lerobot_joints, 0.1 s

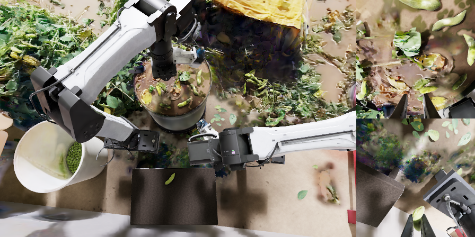R joints 101 62 41 -70 -1 61, -30 -95 273, -2 -3 -100, 64 -77 2, 11. L joints -33 85 80 -88 1 44, 195 99 372, -5 3 -100, -97 -22 4, 23. Camera -71 5 927, 22 7 -97, 9 -99 -6
{"right_j1.pos": 100.8, "right_j2.pos": 62.3, "right_j3.pos": 40.6, "right_j4.pos": -70.2, "right_j5.pos": -1.4, "right_j6.pos": 61.1, "right_grip.pos": 12, "left_j1.pos": -33.2, "left_j2.pos": 85.3, "left_j3.pos": 79.6, "left_j4.pos": -87.5, "left_j5.pos": 0.6, "left_j6.pos": 43.6, "left_grip.pos": 24}

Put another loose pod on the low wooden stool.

{"right_j1.pos": 111.5, "right_j2.pos": 68.3, "right_j3.pos": 38.1, "right_j4.pos": -59.3, "right_j5.pos": 0.5, "right_j6.pos": 75.8, "right_grip.pos": 10, "left_j1.pos": -28.7, "left_j2.pos": 92.9, "left_j3.pos": 89.4, "left_j4.pos": -87.7, "left_j5.pos": -0.2, "left_j6.pos": 54.6, "left_grip.pos": 25}
